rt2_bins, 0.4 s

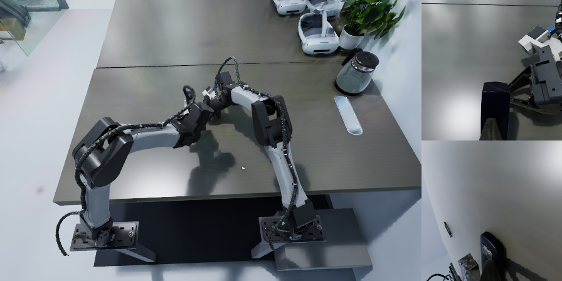R 481 2 20, -1 79 -61, 0 -61 -79, 0. L 421 23 98, 84 4 -54, 5 -100 0, 0. Camera -150 -26 833, 52 -2 -85, -4 -100 1

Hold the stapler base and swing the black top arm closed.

0 128 128 128 128 128 128 254 142 128 117 128 135 128 255
